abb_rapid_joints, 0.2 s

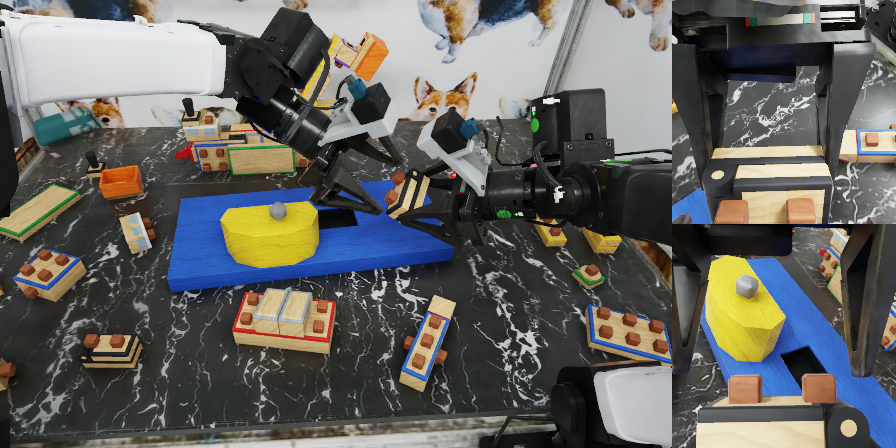R joints 1 58 31 -9 -51 -46, 266 -161 162, 45 80 -40, 89 -38 24, 64. L joints -42 115 99 -40 51 66, 271 -118 188, -26 -81 -53, -87 43 -24, 76. Camera -158 -35 505, 74 -4 -67, -6 -100 0
T_ROB_R: MoveAbsJ [1.3,58.3,30.5,-9.3,-51.3,-45.9], vmax, fine, tool0;
T_ROB_R: g_MoveTo 63.9;
T_ROB_L: MoveAbsJ [-41.6,115.3,98.7,-39.8,50.8,66.1], vmax, fine, tool0;
T_ROB_L: g_MoveTo 76.1;

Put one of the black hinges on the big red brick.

T_ROB_R: g_MoveTo 23.5;
T_ROB_L: MoveAbsJ [-42.4,115.8,97.9,-36.6,48.3,63.6], vmax, fine, tool0;
T_ROB_L: g_MoveTo 75.7;
